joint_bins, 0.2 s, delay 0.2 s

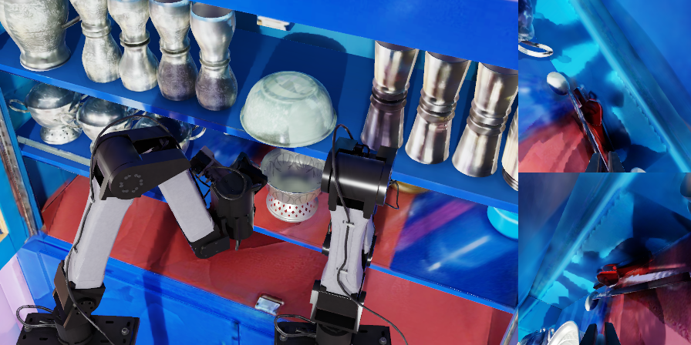R joints -16 91 5 84 -21 53, 337 -258 135, 100 9 -4, 2 -58 -81, 7. L joints -60 115 41 77 -61 -53, 338 -49 146, 100 2 2, -1 -59 81, 8. Camera -654 -126 1013, 74 3 -67, 4 -100 0

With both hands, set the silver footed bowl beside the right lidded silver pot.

153 142 138 131 149 130 0 141 122 116 134 138 130 0
